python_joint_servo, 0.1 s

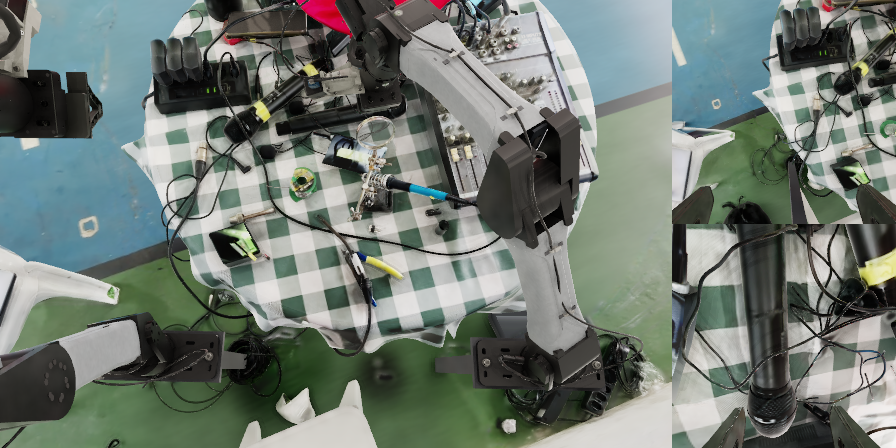R joints 33 138 127 -64 3 -71, 450 -26 84, 25 11 -96, 94 22 27, 55. L joints 13 77 98 -85 6 11, 272 356 312, 46 0 -89, 2 -100 1, 92. Camera -13 22 803, 29 0 -96, 2 -100 0
right.servo_j([0.578, 2.400, 2.213, -1.110, 0.050, -1.235])
right.gripper.move(0.055)
left.servo_j([0.226, 1.339, 1.718, -1.478, 0.100, 0.184])
left.gripper.move(0.092)

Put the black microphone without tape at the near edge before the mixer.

right.servo_j([0.574, 2.393, 2.206, -1.105, 0.049, -1.244])
right.gripper.move(0.056)
